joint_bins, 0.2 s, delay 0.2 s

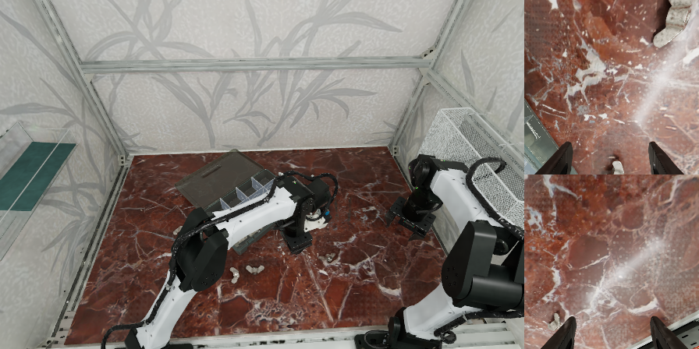R joints -15 91 75 -74 0 30, 266 -373 123, -1 2 -100, -70 -72 0, 59. L joints -55 130 117 -73 0 14, 267 -69 79, 4 -7 -100, -93 -37 -1, 59. Camera -120 36 816, 67 -3 -74, -5 -100 0

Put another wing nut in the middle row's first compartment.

128 128 128 128 128 128 165 123 134 131 136 129 128 163
